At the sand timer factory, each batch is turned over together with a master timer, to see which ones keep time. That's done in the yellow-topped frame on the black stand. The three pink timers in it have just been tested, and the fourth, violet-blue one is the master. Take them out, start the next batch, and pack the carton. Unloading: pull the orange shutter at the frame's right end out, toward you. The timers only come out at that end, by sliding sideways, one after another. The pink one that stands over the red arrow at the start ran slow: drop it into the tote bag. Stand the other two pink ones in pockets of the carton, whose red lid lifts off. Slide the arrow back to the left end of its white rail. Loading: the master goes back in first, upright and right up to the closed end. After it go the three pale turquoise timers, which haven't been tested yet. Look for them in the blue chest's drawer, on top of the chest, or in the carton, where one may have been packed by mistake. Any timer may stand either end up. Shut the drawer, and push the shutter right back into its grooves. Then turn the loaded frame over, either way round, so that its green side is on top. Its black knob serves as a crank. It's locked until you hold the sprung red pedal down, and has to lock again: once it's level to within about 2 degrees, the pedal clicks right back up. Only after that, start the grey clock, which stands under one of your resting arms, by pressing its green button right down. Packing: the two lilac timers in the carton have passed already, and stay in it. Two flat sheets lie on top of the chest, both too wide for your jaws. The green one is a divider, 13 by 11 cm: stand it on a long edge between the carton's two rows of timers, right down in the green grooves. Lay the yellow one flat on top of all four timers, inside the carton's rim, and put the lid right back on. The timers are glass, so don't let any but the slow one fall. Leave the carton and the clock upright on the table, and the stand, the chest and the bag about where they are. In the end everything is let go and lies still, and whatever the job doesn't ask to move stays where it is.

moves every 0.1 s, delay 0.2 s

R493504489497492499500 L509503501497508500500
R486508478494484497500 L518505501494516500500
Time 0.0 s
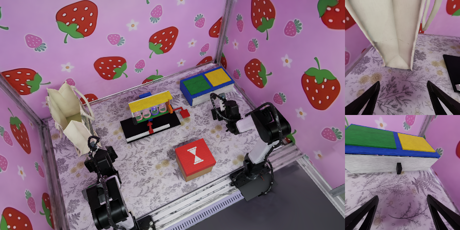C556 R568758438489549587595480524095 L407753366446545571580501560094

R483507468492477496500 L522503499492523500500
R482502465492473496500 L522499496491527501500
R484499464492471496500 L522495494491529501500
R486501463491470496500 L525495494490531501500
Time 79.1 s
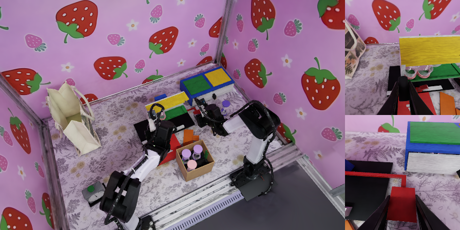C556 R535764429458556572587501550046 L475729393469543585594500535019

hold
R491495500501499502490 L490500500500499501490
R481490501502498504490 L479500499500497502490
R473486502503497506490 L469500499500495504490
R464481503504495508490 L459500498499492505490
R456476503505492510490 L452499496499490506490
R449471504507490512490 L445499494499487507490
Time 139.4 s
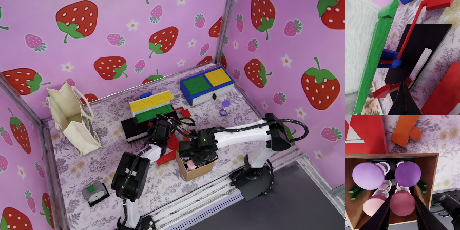C556 R532744353500598522593492537043 L479755402483558580559571461000

R506505497504500509490 L485488506504502500500
R504504498502500503490 L476482501506504499500
R501503500 L463484494505504500500
R502504501 L459482489505504500500
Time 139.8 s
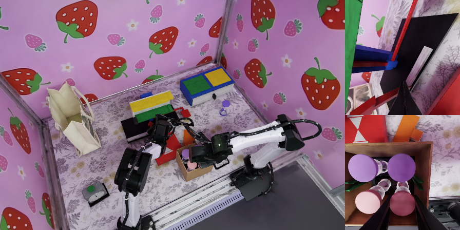C556 R535745351486595527593503537043 L477761404484560578558570459000

R502504501 L465479493506503501500
R502503500500500498514 L464480493506502501500
R502503500500500498508 L462481493506501501500
R502503500 L463481493506500501500
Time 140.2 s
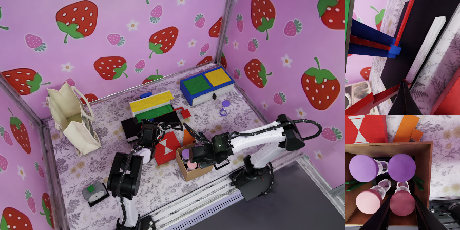C556 R535745351486595527593503537044 L466762399487561578558568456000

R503503501 L462481493505499502500
R504503501 L464482494505499502500
R508489502501499495500 L466482494506498502500
R513475504503499493500 L467482495506497502500
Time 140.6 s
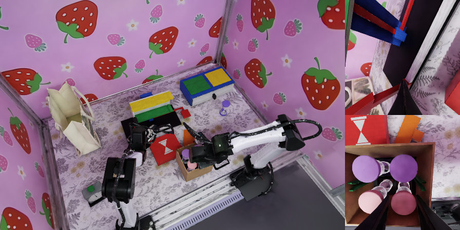C556 R534745351484595527593505537051 L455761395488562578558568456000

R514467505503498492500 L473482497506498502500
R509461512507496498500 L480482500505498502500
R506461517510493502500 L486482503505498502500
R503462520511491505500 L489483504505497502500
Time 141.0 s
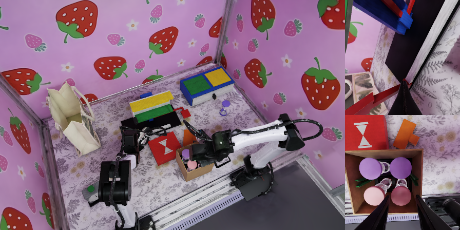C556 R535739352487595529593501537051 L447762392487562578559568456000

R500465530513492509500 L490483504505497502500
R498471539514493510500 L490483504505497502500
R497477546515494511500 L490483504505497502500
R496485533511494508500 L490483504505497502500
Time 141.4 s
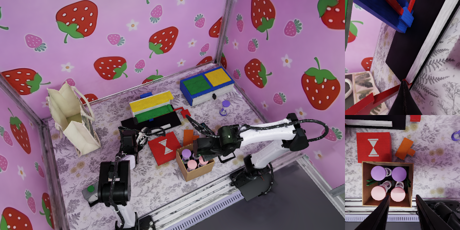C556 R536729358480591537590502543051 L447762391487562578559568456000

R496492532510497507500 L496479494503498502500
R496497536510501507500 L502477484501500502500
R499500545511505508500 L507478475498500502500
R497496536510503508500 L508490477495501501500
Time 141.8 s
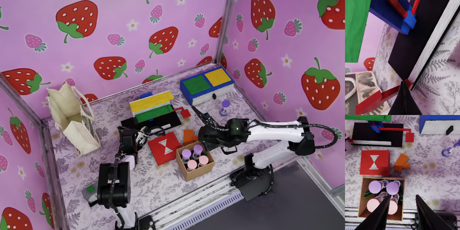C556 R538726369474585546590504544051 L446757391486559579559569459000

R497496535511504508500 L498500476493502498500
R498499537511506508500 L488504476493503496500
R503504543512509507500 L480500474495503495500
R502500536511507507500 L487498480497504495500
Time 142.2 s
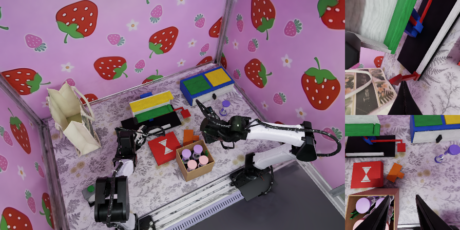C556 R540729381475580554593503537051 L444748386483556581559572463000

R502499535512507508500 L498500486498504491540
R504500537513509508500 L503505490499503486540
R508504541514512508500 L503507490499500483532
R509506541516513507500 L502506490501497479507
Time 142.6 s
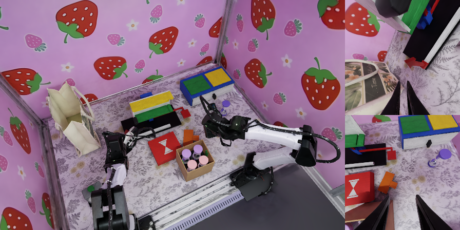C556 R544733391481575563596502527051 L436743382483554582563570467025

R510506541517514507500 L505504490502497477500
R507503537516513507500 L507505491501498478500
R508504537517515506500 L508503490502497476500
R510505538519516506500 L509502489503497473500
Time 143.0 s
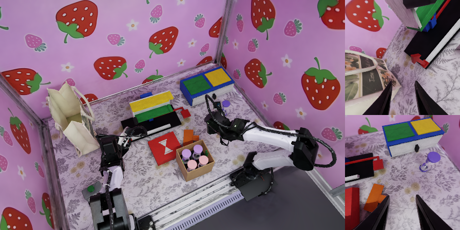C556 R551740402490568573599501512051 L432741379486553583574561474044

R507501530516513506500 L511505490501498478500
R509500530516513506500 L511504488502498476500
R509498532517513507500 L512502487502498474500
R513505533518514505500 L508499481503496470500
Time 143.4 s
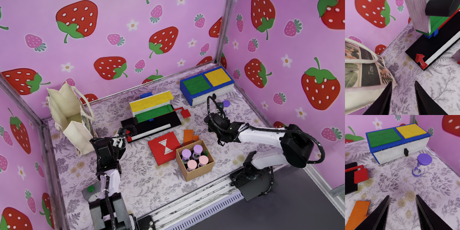C556 R556746409501559581600500498051 L431739377489551586586548482044

R515507531517514504500 L507495480504496469500
R513505529517513504500 L505494477504496470500
R512503527516512504500 L504495476503497472500
R507497521513508504500 L508500483501500478500
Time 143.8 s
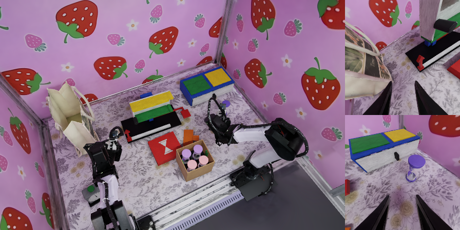C556 R562753416514550585599499485051 L429735372493546588596528493044

R506497517511507503500 L509503486500501481500
R505497516511506503500 L510507489499502484500
R508503514509506501500 L507507488499502485500
R507502511507505501500 L508506491499502488500
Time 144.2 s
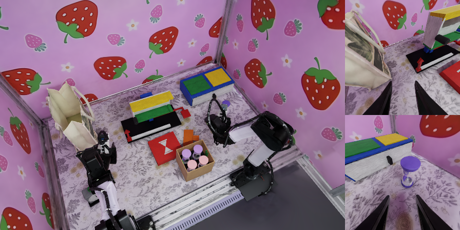C556 R565757421522543588597500476051 L426731366494541591599512501044

R505498511507504502500 L511508495498504490500
R503496510507504502500 L513510497497504492500
R504499509506504501500 L512511498497504493500
R505500508505504501500 L511511498497504494500
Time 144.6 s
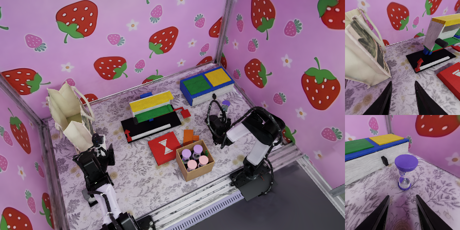C556 R568760423527539588596500471051 L425729364495540592600505503044

R505500509505504501500 L511511498497504495500
R505500509505503501500 L509509498497504496500
R503498507504502501500 L507507499498503497500
R501496506504501501500 L504504500
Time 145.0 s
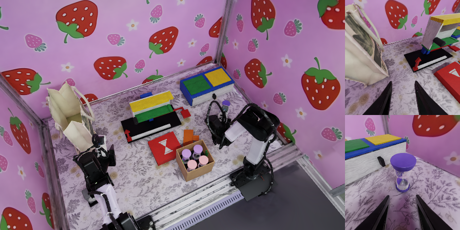C556 R569762424530538588595499468051 L426731364498541591600502501044

R500494505504501501500 L502503501
R501495504503501501500 L500502501
R501496503
R501497503
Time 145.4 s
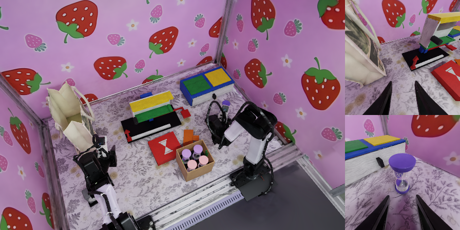C556 R570762425531536588594500467051 L428732364501542591600500499044

R500497503
R500498502
hold
hold
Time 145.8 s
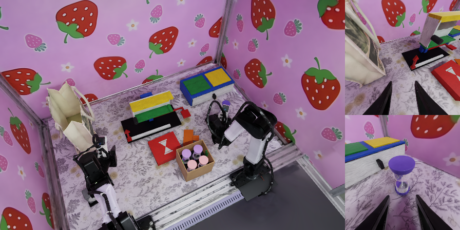C556 R570761426531535588594501466051 L428732364501543590600500499044

hold
hold
R500501515502497501500
R500502530503495502500
R503507536502496502500
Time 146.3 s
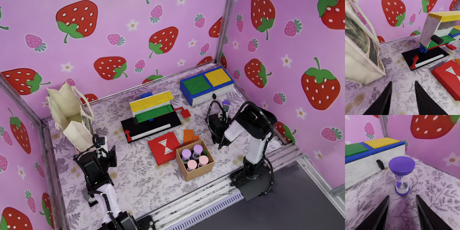C556 R570761426532534589594501466051 L428732364501543590600500499044

R501507537502496502500
R496502525502496503500
R495501513501497502500
R492497505501496503500
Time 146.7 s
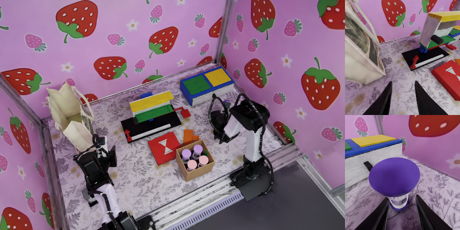C556 R575766435535534587593499464051 L428732364501543590600500499044

R491498504501497503500
R492498504501497503500
R492498504501497502500
R492498504501497502492
R492498504501497502492
R493498503500497502484
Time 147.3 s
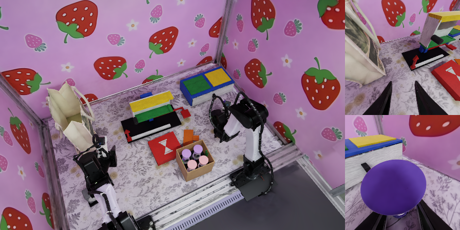C556 R576766436534534588593499464049 L428732364501543590600500499044

R495499502500498502484
R497500501500499501484
R498500501500499501484
R498500500500499501492
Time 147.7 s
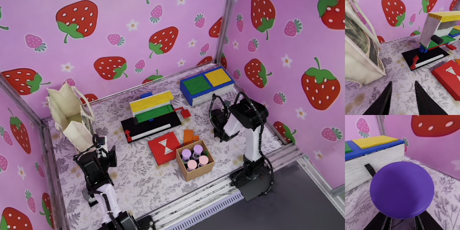C556 R575766437532534588594501465035 L428732364501543590600500499044

R499500500500500500492
R496493496496498499492
R495487492492496498490
R475474489493489501490
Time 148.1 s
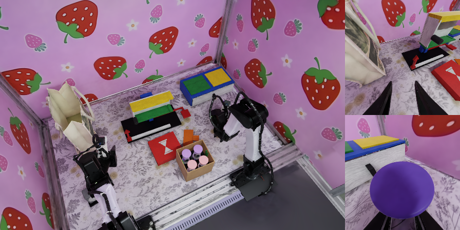C556 R574766437532534588594501466035 L428732364501543590600500499044

R456465488496484505490
R441464487497481508490
R438465486498480508490
R447471487498484507490
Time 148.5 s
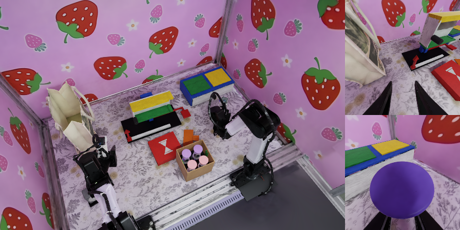C556 R565756435519538591598503478035 L428732364501543591600500499044

R456476488498486506490
R462478490499489505490
R472482492500492505490
R470479493501491506490
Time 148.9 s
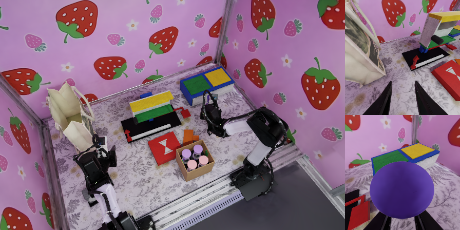C556 R547747432498540592599511498035 L428732364501543591600500499044

R467476493501491507490
R460470493502489508490
R466471494502491508490
R466473494502490508490
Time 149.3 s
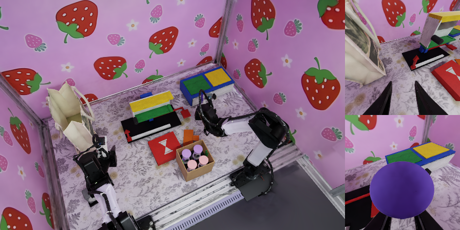C556 R537744429487541590599514508035 L428732364501543590600500500044

R465474493502490507490
R459472492502488508490
R464475493502489507490
R466479495502490506490
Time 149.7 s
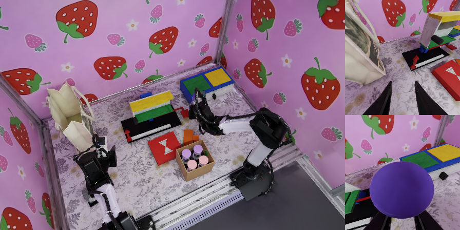C556 R525738427474539588596520520035 L428732364501543590600500500044

R467483497501491505490
R466484497501492505490
R469484497502493504490
R476487498502494503490
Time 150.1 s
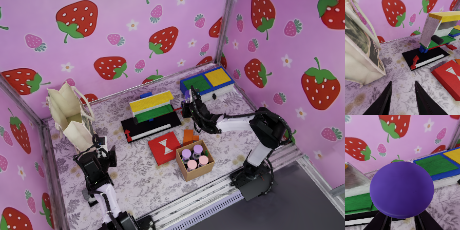C556 R514732426462536585592526530035 L428732364501543590600500500044

R481492500501497502490
R484495502
R485496502
R487497501
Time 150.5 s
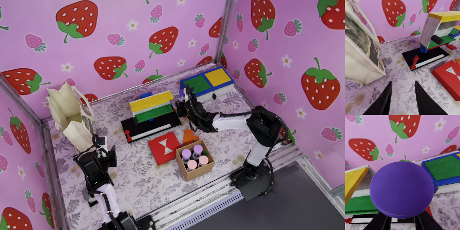C556 R507730426457535583589528535035 L428732364501543590600500500044

R489497502
R489496503
R490495503502501502490
R492494503502501502490
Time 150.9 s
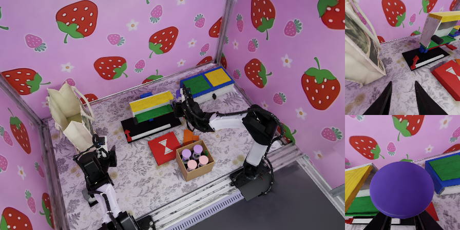C556 R504731426456536582589527536035 L428732364501543590600500500044

R495492502503501503490
R496491503503501503490
R496490502503501503490
R496490502503501503490
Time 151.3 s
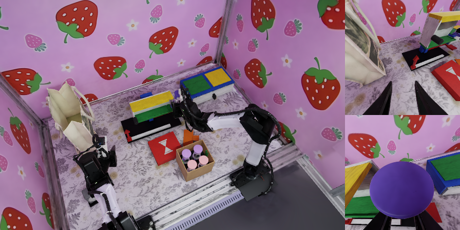C556 R502732426455536582589527537035 L428732364501543591600500500044

R496490502503501503490
R497491502503501503490
R498492502502502502490
R500495502
R501498502
hold
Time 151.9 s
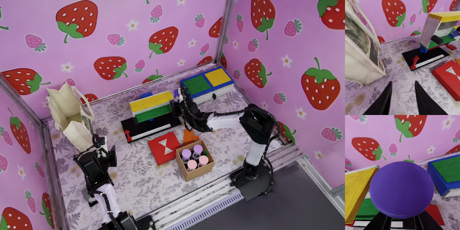C556 R501730427455533583589529537035 L428732364501542591600500500044

R501502500
R501502500
R501502500
R501502500
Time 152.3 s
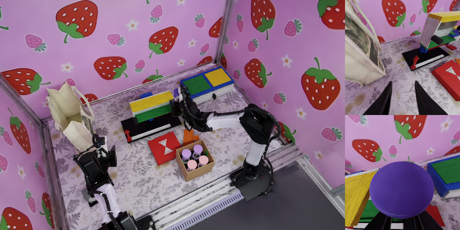C556 R501730427456533584589528536035 L428732364501542591600500500044

R501502500
R500502500
R501502500
R500502499
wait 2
R498513500500499498507
R496523500500499497500
R496522500
R498514498
R500503498
R501502497
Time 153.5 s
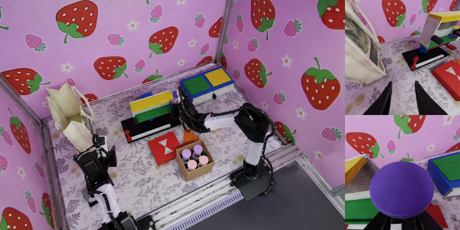C556 R500735428457535583590527536036 L428732364501542591600500500044

R501503497
R500502496503499493500
R498500496506500488500
R497498497507500484500
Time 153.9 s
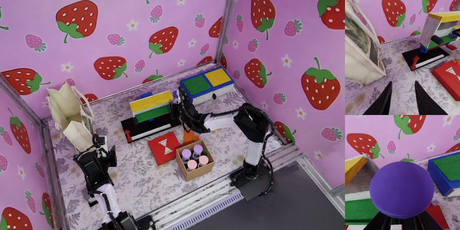C556 R500735427456534583589527536036 L428732364501542591600500500044

R496498498508500481500
R498499500505500485500
R500500501503501489500
R495500499501501493500
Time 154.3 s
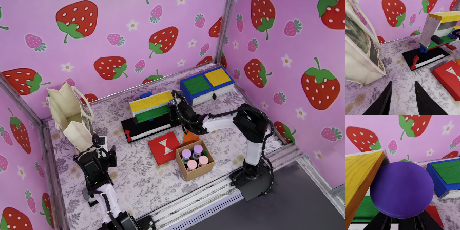C556 R499734426460533585591513538036 L428732364501542591600500500044

R489499497500501495500
R486499495500501496500
R488499495
R491500497
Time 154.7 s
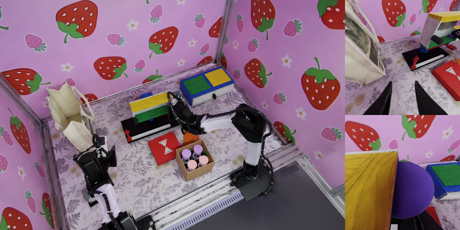C556 R497734425462533586592507538036 L428732364501542591600500500044

R493500498
R492500498
R492499498
R491499497
